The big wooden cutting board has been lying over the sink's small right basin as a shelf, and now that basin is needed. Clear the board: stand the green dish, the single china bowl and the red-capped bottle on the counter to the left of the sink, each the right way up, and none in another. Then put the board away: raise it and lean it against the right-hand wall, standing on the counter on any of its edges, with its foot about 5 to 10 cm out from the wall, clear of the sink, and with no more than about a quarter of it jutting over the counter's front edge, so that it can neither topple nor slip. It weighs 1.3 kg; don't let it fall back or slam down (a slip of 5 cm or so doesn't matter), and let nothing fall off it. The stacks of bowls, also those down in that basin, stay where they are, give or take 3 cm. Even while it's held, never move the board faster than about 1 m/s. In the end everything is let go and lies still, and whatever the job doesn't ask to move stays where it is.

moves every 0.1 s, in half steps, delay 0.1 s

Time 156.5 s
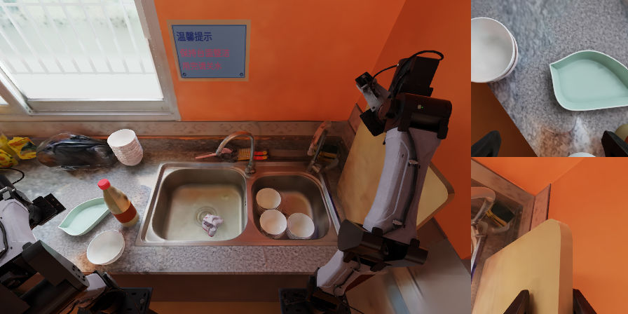C547 R605588378544556570574433507037 L347658332464588532563497578090

R501492520506498500500
R499500514
R498500510
R496502504
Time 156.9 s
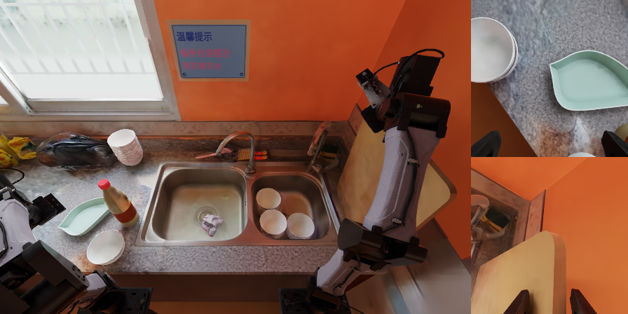C547 R605587380545554571573432505037 L347658332464588532563497578090

R498502502
hold
R496502498
R496502498
R496500498
R496502498
R498502496
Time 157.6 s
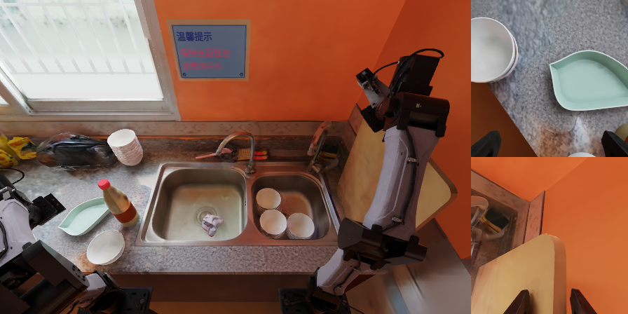C547 R605587381545554571573432505037 L347658332464588532563497578090

R498502496
R498502496
R498502496
R498502496
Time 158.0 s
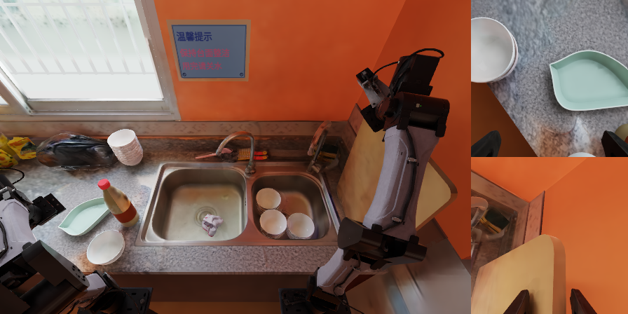C547 R605587381545554571574433505037 L347658332464588532563497578090

R498502496
R498502496
R500502496
R506502496496500496500
R514504495496502492500
R526506495493504488506
R538508494493506484506
R556510491493510480506
R569508487493512478500
R577500484495512476505
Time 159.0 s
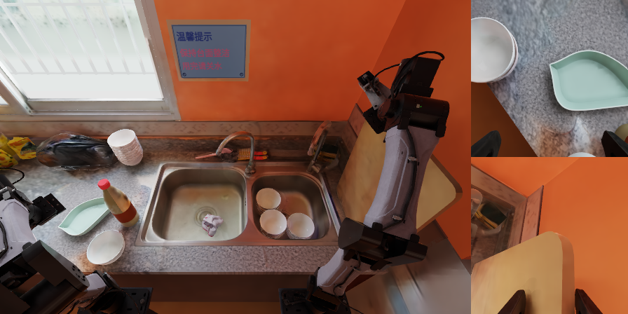C547 R611590381549554568571430506045 L347658332464588532563497578090

R577498486497508476500
R572496493499506478507
R564496495499502482506
R550498498499500484507
